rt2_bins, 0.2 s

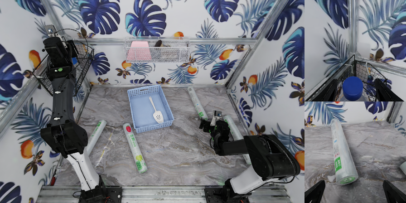R 396 -309 62, 91 -11 -40, -13 -99 -4, 94. L 577 495 473, 90 44 2, 44 -90 1, 63. Camera -56 61 808, 63 0 -78, 0 -100 0

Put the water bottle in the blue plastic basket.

0 128 128 128 128 128 128 0 132 130 129 128 128 128 88
